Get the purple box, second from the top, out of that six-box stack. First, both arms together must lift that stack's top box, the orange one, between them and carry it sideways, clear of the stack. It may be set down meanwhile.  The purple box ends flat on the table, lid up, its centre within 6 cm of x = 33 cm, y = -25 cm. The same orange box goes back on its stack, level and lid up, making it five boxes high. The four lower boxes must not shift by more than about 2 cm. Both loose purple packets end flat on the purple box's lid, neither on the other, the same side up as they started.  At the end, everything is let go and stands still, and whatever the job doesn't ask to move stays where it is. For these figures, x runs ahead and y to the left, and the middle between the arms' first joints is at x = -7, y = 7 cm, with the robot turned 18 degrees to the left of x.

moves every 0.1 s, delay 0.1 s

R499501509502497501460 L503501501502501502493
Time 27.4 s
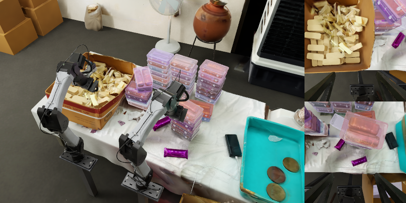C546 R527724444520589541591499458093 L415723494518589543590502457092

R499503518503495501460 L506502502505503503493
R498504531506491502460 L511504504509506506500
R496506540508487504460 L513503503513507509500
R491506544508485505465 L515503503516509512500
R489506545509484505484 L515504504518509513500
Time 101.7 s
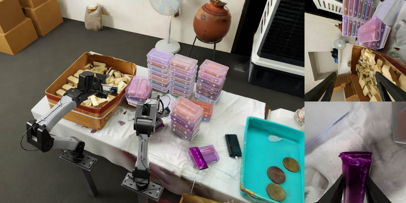C546 R505796482509599514556507417044 L441720501547539579495591458088

R499501500499500500495
R499500500500500500495
R500492500500500500495
R499484500499500500505
R500471501
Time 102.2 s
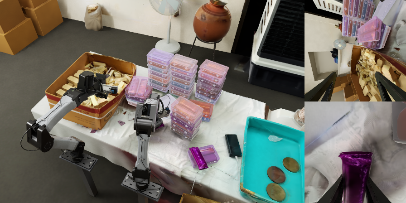C546 R505796482508599513556506417044 L441720501547539579495591458088

R501459508503500499500
R503455515508500499500
R504455516509500498500
R503462513509500498500
R503467514509500498500
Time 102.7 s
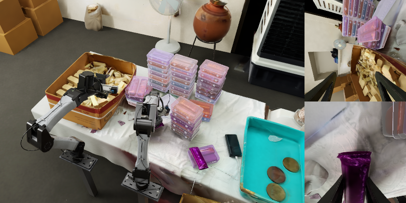C546 R504790479507600506556501417043 L441720501547539579495591458088

R503471513509500498500
R504472512509501499500
R504473511508501499500
R504473511508501499500
R504476510508501499500
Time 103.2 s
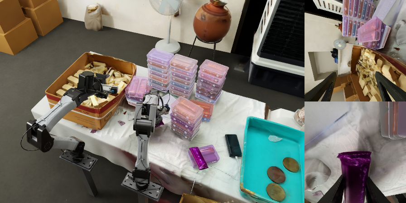C546 R504788480508599508557502418043 L441720501547539579495591458088

R503485506505501499500
R502495502
R502501500
R502502499
R501502499
R501502500
R501502500
R500502500
R500502500
R501502500
R501502500
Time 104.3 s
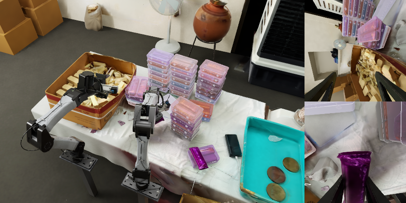C546 R505782483509599514556507417043 L441720501547539579495591458088

hold
R495498493
R490493486
R483490475498501498500
R474487466497501498500
R472488460497502497500
R477491458497505496500
R486494454497508496500
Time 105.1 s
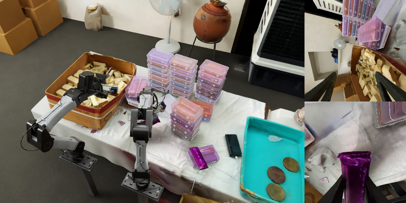C546 R497777474511599512556504417043 L441720501547539579495591458088

R492495453497511495500
R504497453497514495500
R512498455497516496500
R524500459498519497500
R531501462498521497500
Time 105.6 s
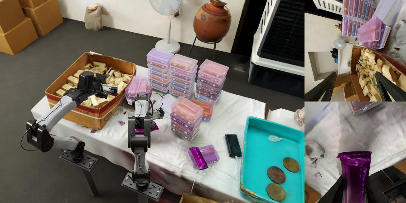C546 R496773458517598509544501410043 L441720501547539579495591458088

R537502465498522498500
R537503467497521499500
R537504468497520500500
R535504468497519500500
R534504468498519501500
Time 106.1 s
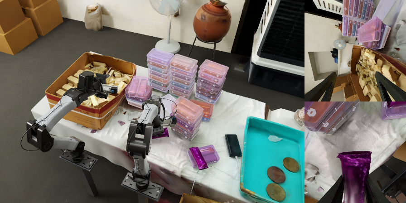C546 R512771448520598504515501401043 L441720501547539579495591458088

R534503469498519501500
R533504468498519502500
R531503469499518503500
R530502471500518503500
R528501473500517503500
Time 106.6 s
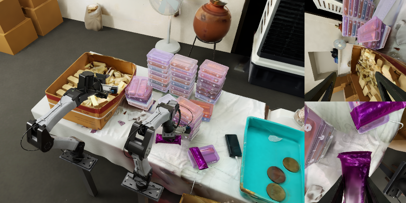C546 R529770438520598498485501401043 L441720501547539579495591458088

R528499475501517503500
R529497477502517503500
R531497479502517503500
R530499480502517503500
R531500481502517503500
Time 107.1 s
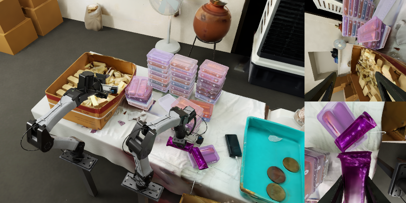C546 R543768427519598494459503409043 L441720501547539579495591458088

R532500482502517503500
R533500484502518503500
R534501486502518503500
R535502491503518503500
R537503494503518502500
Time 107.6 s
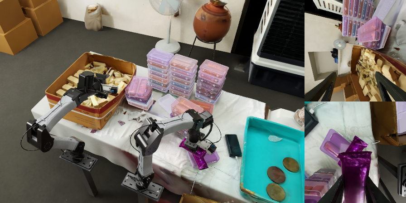C546 R559766419517598491437504422043 L441720501547539579495591458088

R537506499502518502500
R537508502502519503500
R536513508502520503500
R535516511501522502500
R526521514501524503500
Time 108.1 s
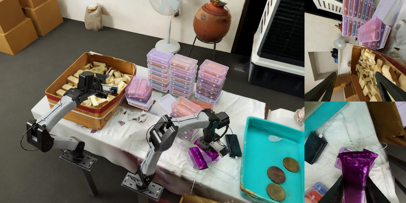C546 R576767419515598490420506440043 L441720501547539579495591458088

R519524514500525503500
R509528511500521503500
R504529508500517502500
R499527507499512502500
R498526506499507502500
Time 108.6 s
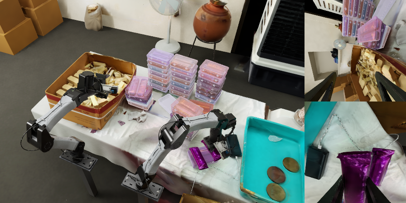C546 R583775423509599487407504463043 L441720501547539579495591458088

R495526504499504503500
R493526501498502503500
R491526500498501504500
R490525499497500505500
R491525499497499505500
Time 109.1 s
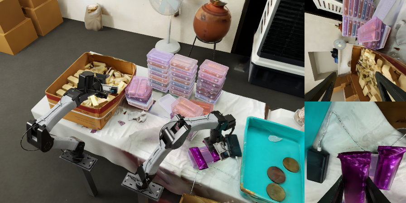C546 R585778424511599488405507468043 L441720501547539579495591458088

R491526499497499505500
R491526499497499505500
R490523499497499505522
R490519499498499504522
R490518499498499504512
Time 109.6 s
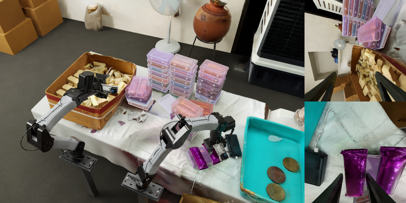C546 R585781424511599488405506469058 L441720501547539579495591458088

R490517499497499505500
R491515499498499504500
R492513500498499504500
R494510499498499503500
R497506500
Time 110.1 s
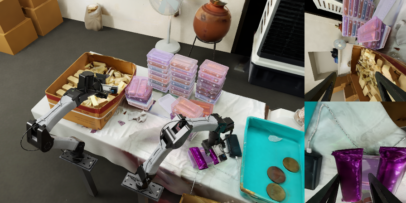C546 R583785424508599486405503468064 L441720501547539579495591458088

R499503499
hold
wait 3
R501497500
R503495501
R504488501
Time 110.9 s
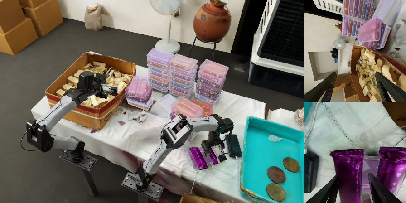C546 R582786424507599485405502468064 L441720501547539579495591458088

R505481502
R508471503502500497500
R509466504502500496500
R509473504502500496500
R509480504502500496500
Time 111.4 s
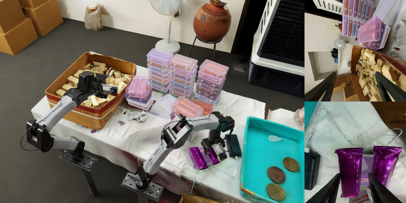C546 R582781424504599484405499468064 L441720501547539579495591458088

R506486503502500497500
R506488503502500497500
R506489503502500497500
R506489503502500497500
R505491502502500497500
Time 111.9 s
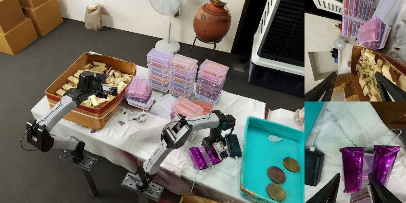C546 R583779424506599485405500468064 L441720501547539579495591458088

R503493501
R501495500
R501495500
R501495500
R501495500
R501495500
R500495500
R500495500
R500496500
hold
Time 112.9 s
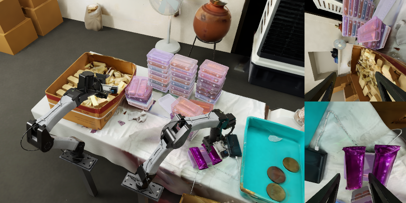C546 R583777425507599486405502468064 L441720501547539579495591458088

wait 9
R498493500501500499500
R496484499501500497500
R494468498503500493500
R492455496504500490500
R489451494504500490500
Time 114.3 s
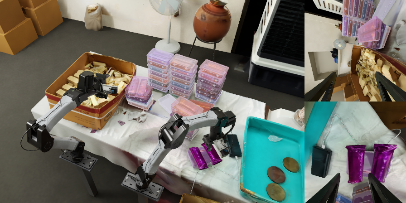C546 R584770425513598489406509468064 L441720501547539579495591458088

R487456494503500491500
R489470495501501494500
R492480496500501496500
R495492497
R497497499
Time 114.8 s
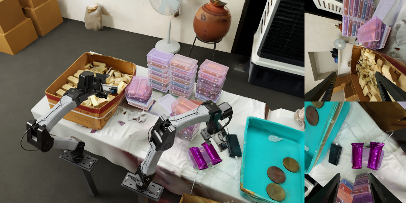C546 R580753423525597494408522469064 L441720501547539579495591458088

R498499499
R498499499
R498499499
R498499499
hold
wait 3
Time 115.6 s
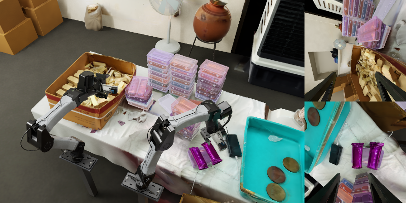C546 R580753423526596494408522469064 L441720501547539579495591458088

hold
hold
hold
hold
hold
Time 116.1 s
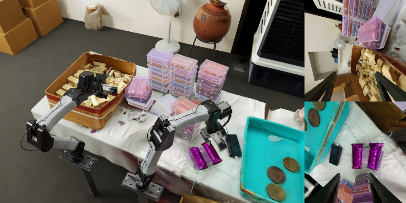C546 R580753423526596493408522469064 L441720501547539579495591458088

hold
hold
hold
hold
hold
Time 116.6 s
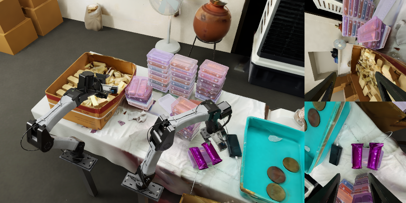C546 R580753423526596493408522469064 L441720501547539579495591458088

hold
hold
hold
hold
hold
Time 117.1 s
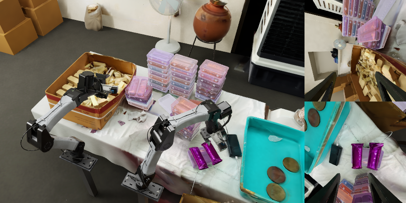C546 R580753423526596493408522469064 L441720501547539579495591458088

done
